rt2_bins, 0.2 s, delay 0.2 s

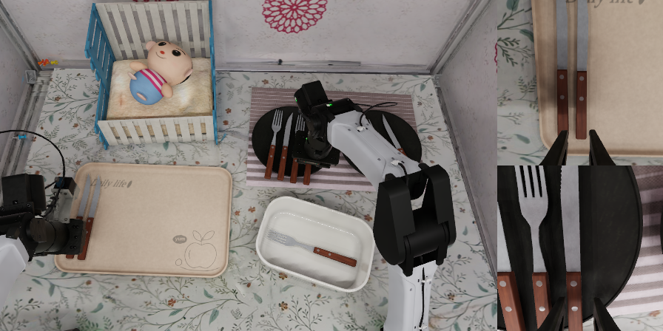R 437 -177 43, 17 -4 -98, -20 -98 0, 29. L 238 345 65, 28 0 -96, -4 -100 -1, 22. Camera 5 0 858, 45 -3 -89, -1 -100 3

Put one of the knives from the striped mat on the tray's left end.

0 128 128 128 128 128 128 176 128 128 132 128 129 128 197
